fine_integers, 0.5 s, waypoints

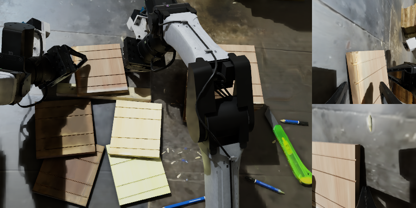R 459 -77 13, 3 42 -91, 8 -90 -42, 0. L 460 50 31, 47 -65 -59, 5 -65 76, 51. Camera 0 -3 871, 38 -15 -91, -6 -99 14
45891,-7664,1337,-27042,-1008,-597,0,45977,4971,3114,22360,3152,5315,5126

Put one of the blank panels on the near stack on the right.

45894,-7650,964,-27161,-1290,-667,0,46132,3595,6846,20950,3245,4986,5120
